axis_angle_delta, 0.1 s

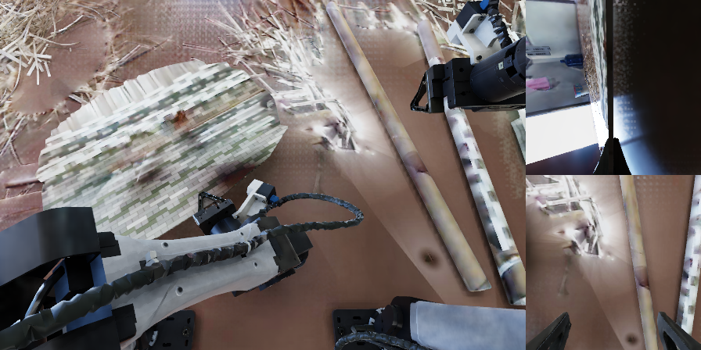R 341 -291 245, 38 1 -92, 4 -100 0, 82. L 230 115 107, 78 54 -32, -27 -17 -95, 2. Camera 59 6 564, 43 -1 -90, -1 -100 1

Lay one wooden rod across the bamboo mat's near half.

right position: 2.8 -0.6 -2.4; rotation: -0.01 0.20 0.98 2.4; gripper: 7.6
left position: -0.3 -1.8 0.2; rotation: 0.08 -0.16 -0.98 6.5; gripper: 0.0
